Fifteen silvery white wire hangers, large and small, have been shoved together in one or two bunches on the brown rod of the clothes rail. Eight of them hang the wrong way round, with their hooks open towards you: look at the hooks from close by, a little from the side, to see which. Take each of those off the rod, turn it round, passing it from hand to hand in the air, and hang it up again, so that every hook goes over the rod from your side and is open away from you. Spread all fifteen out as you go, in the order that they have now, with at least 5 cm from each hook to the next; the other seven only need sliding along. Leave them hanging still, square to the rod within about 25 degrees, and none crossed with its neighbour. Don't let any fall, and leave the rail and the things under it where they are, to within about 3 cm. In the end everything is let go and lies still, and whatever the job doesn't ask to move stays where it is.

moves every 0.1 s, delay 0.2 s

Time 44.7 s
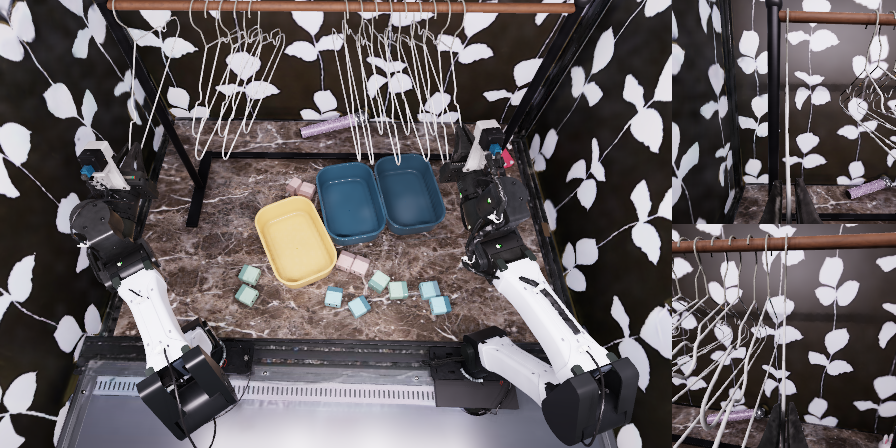C561 R559639380487480597599499513005 L404644372501482598600498499018

R499498501499500499500 L504504481
R499494501 L504506471499500498500
R504493500499498499497 L503505468499499498500
R510492500 L503505470499499498500
R524492499 L500507480498499497500
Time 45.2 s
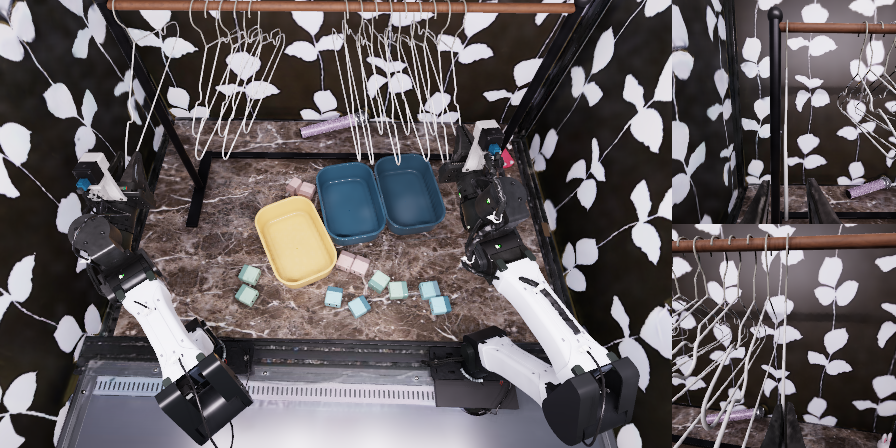C561 R559639380488480597599499512003 L404643365500479598600500500026

R534492498500498501497 L498510489497499496500
R548492497501499502497 L498511497496500496500
R554492496501499502497 L498509500497500496500
R552492496502499502497 L498508501497500496500
R546494497501499502497 L498508501497500496500
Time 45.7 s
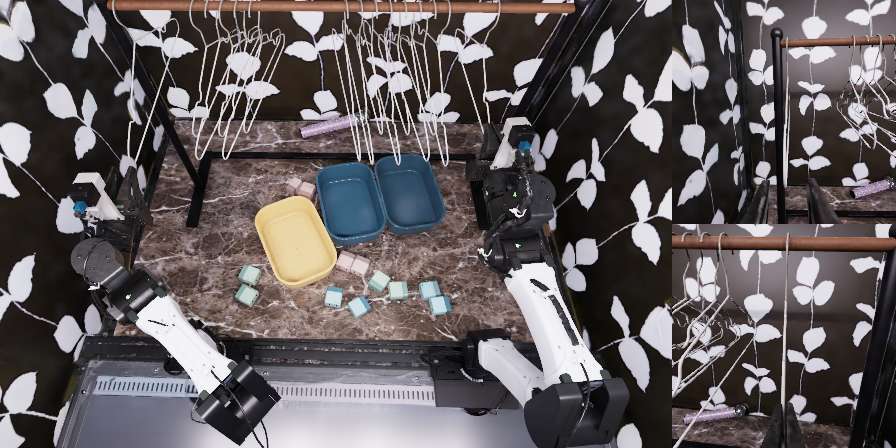C561 R576638380494481598600497505003 L405642357497476597600502504026

R535494498502498502497 L498507501497500497500
R529494500502498501497 L498507502497500497500
R519492500502498501497 L498506502498500497500
R513492500502499501497 L499504501
R505496500 L499502501
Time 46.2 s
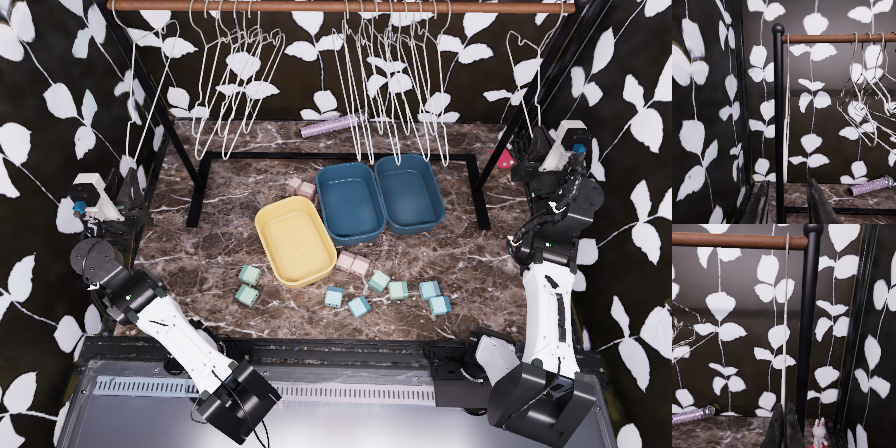C561 R597639379502481598600498498003 L405643357497478597600500503026

R503500501500499502497
hold
hold
hold
hold
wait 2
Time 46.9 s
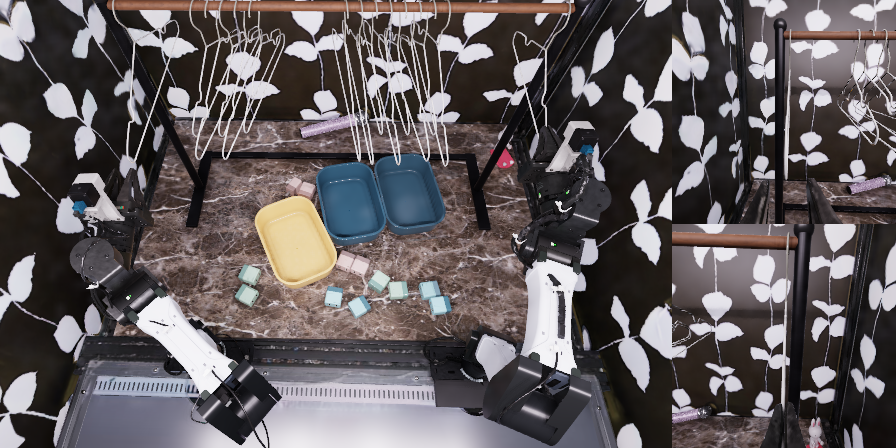C561 R599639379501481598600498498003 L404644357496479598600499503026

hold
hold
hold
R500500500500500500522 L500501498500497500493
R500501500500500500522 L501502495500494500493
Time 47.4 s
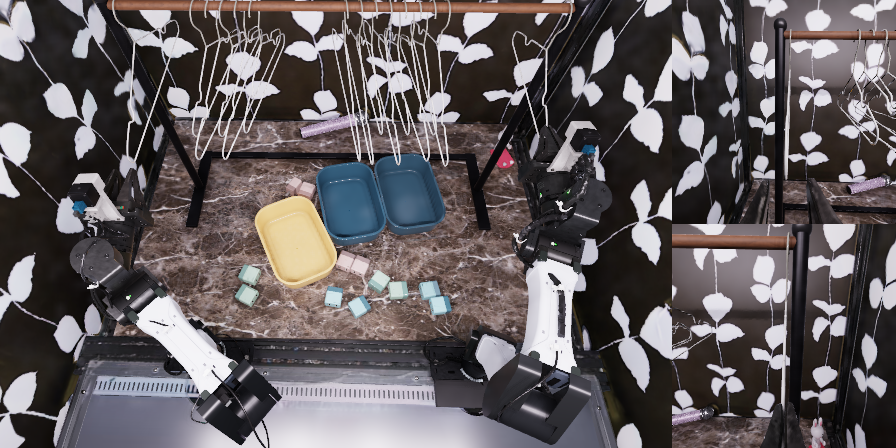C561 R599639379501481598600500499003 L404644357496479598600499503026

R499502494499499500516 L512498491503492502500
R497503489 L524493489506492505500
R495505473499498501500 L534488490509494508500
R492507459500497502500 L534485492510495509500
R493510443500500503500 L533485495509496509500
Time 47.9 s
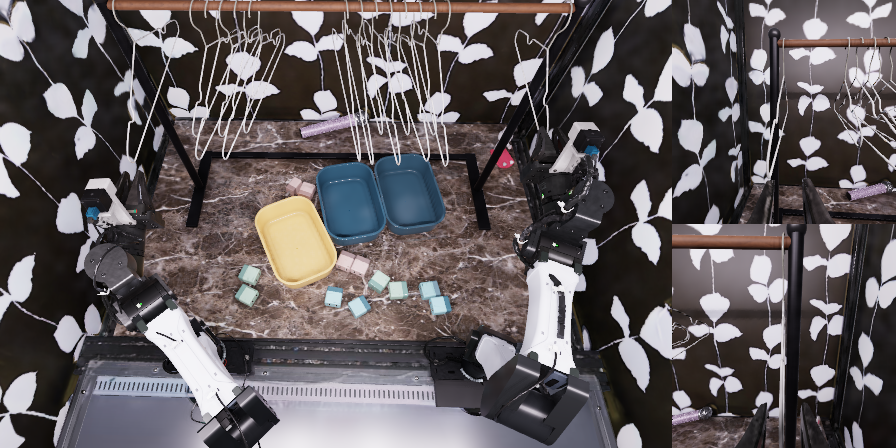C561 R600639377502481598600500498024 L411642355495473596600500505020

R493511436501501504500 L532485497509496508500
R491511440502504506500 L534486499508498506500
R488511448502506507500 L534486499507499504500
R483511465501504506500 L531488501505499500500
R485514477499505505500 L530491505503500497500
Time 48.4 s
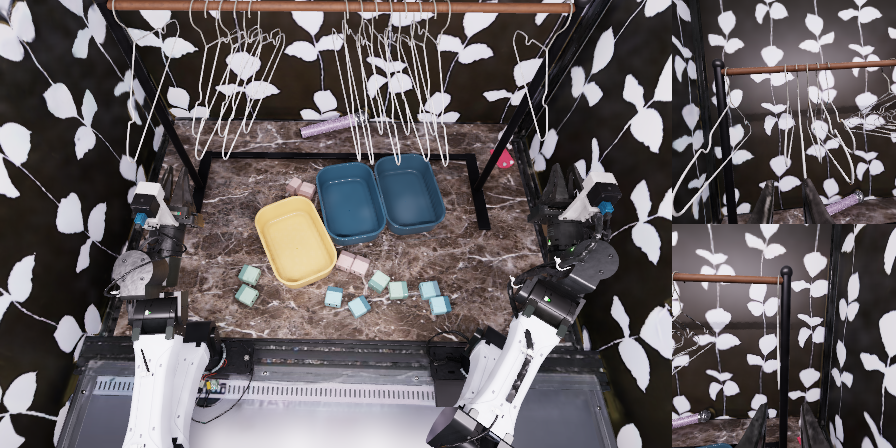C561 R598635351509471595600500491024 L433638354510463592599508492020

R485515487498504504500 L527495509500501495500
R485515492498503501500 L526497509498502493500
R484513495497503498500 L519496506498502493500
R484512498497503496500 L514494503499503494500
R481511501497502495500 L505489499502501496500
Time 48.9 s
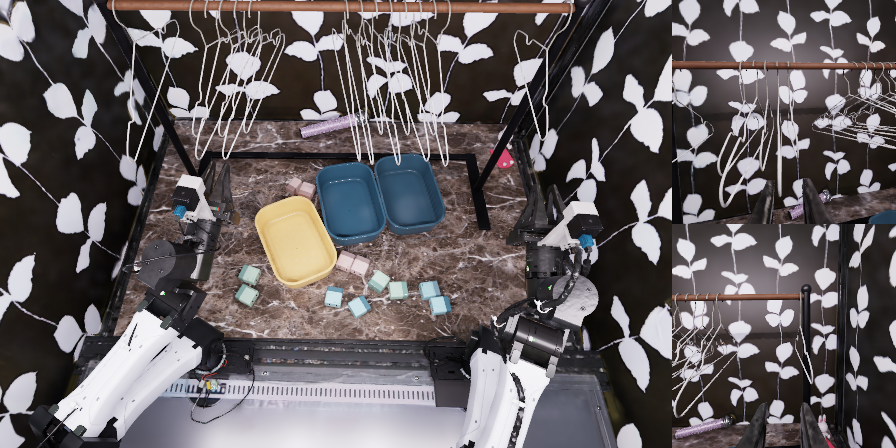C561 R586634342505466594600503496024 L451639357519465592598504481020

R482509501498503495500 L501486496503501497500
R482509504498504496500 L500484494504501497500
R482509507498504497500 L499485495504501498500
R480508513497505498500 L499484495504501498500
R477508516496505500500 L499484495504501498500
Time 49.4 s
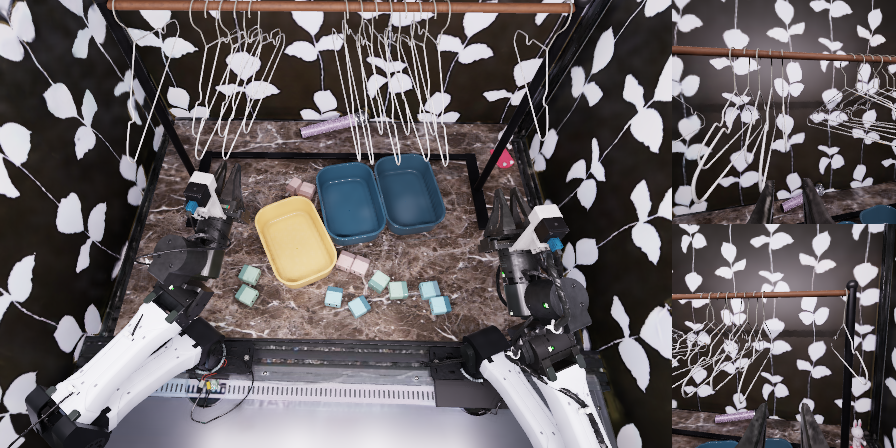C561 R570636341488467594599501513024 L453641359519468593598502480020

R471508523496505500500 L499485495504501498500
R467509527496504501500 L499486495504501498500
R473509532496505500500 L500491496503501499500
R479506531497503500500 L501495498
R490499529500502501500 L501498498
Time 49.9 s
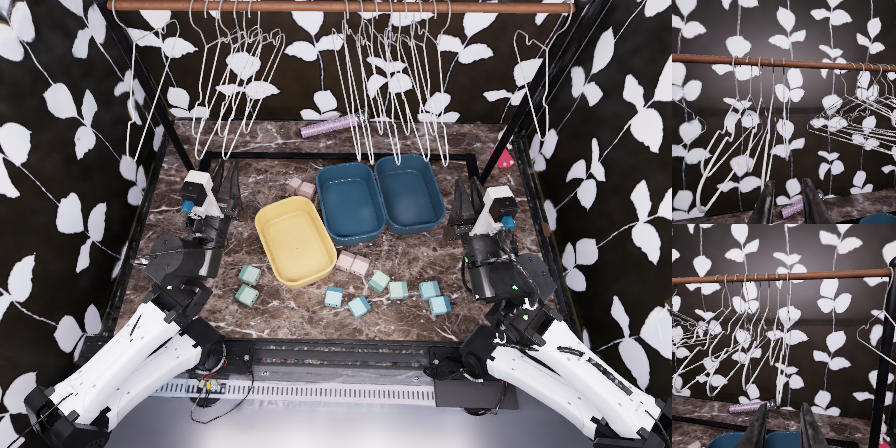C561 R555640351486475596599500514024 L453638358519466592598500480020

R497490527502502503500
R500485526503501503500
R497485525503500503500
R498488520502499502500
R498491514502499501500
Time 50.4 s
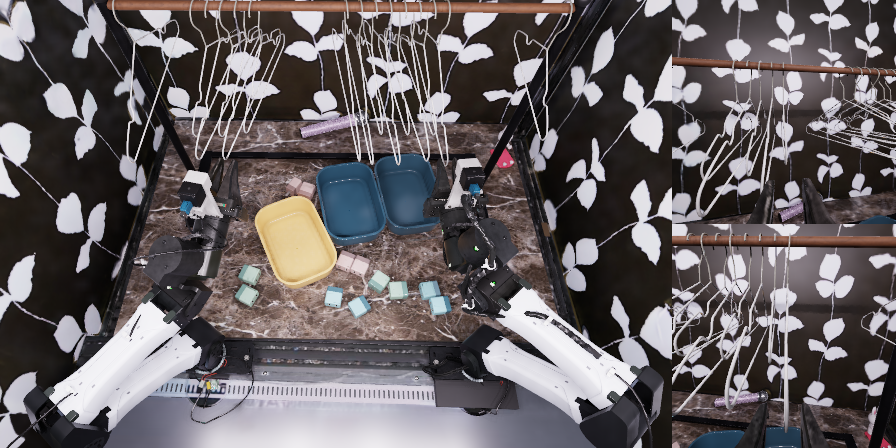C561 R552644365493482598600497507024 L453637358519465591598500479020

R498491505502499501500
R498488499504498502500
R498488497504498502500
R498489497503498502500
R498491498503498502500
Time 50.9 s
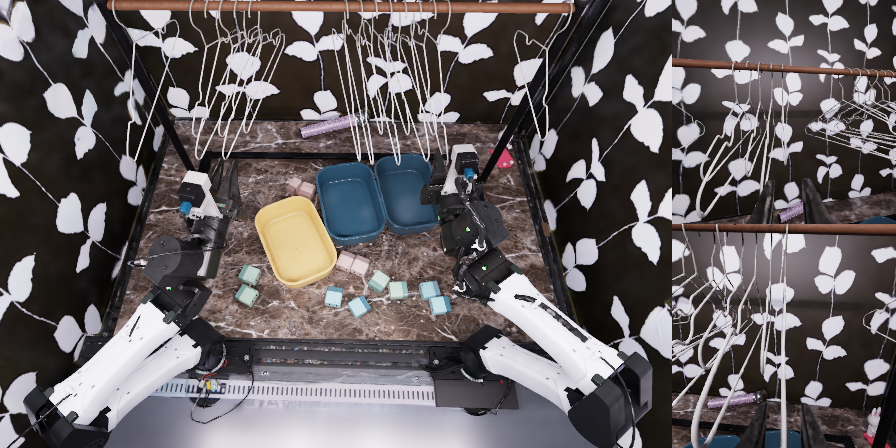C561 R552645371494484599600497505024 L453637357520464591598500479020

R498491498503498501500
R498492498503499501500
R499494498
R500496499
R501498499
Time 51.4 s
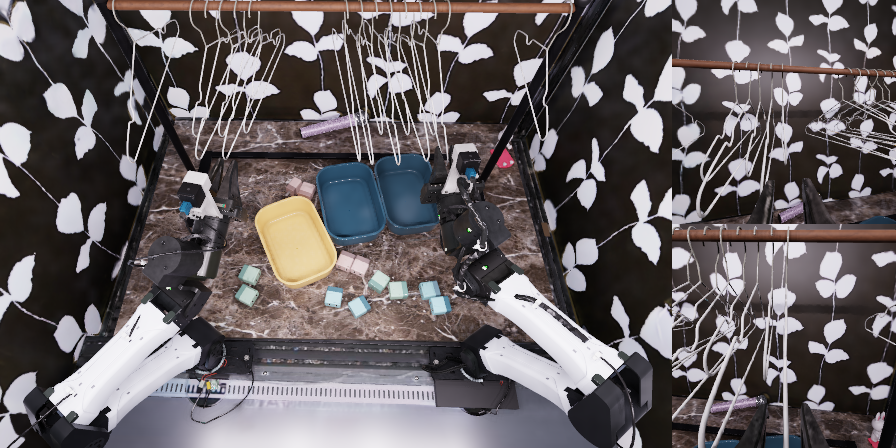C561 R552643371493482598600498506024 L453637357520464591598500479020

hold
hold
hold
R500500500499500500476 L502499503500501499500
R499501500499501500476 L503497505501502498500
R499502500499501499491 L506497516
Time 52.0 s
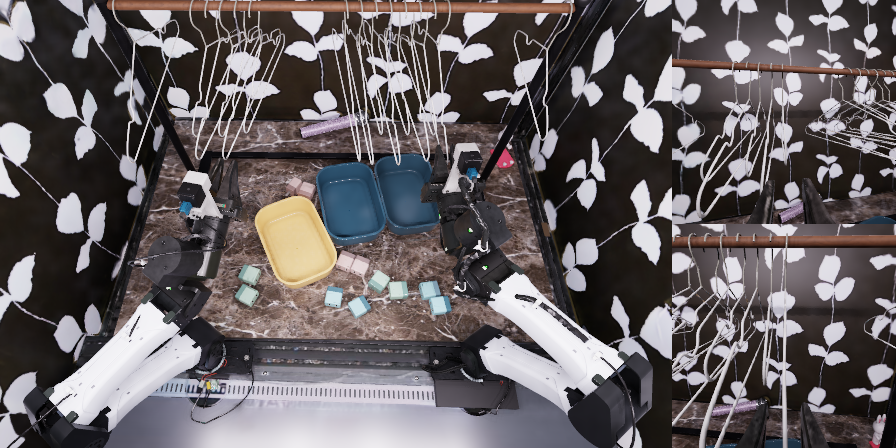C561 R552643371494481598600499506016 L453637357520464591598500479020

R498504500 L508496526500501499500
R498501501498500499500 L508497537498500499500
R498497501498499499500 L508495541
R504496501498498499497 L505494540499500497500
R509497501499497499497 L504494538499499497500
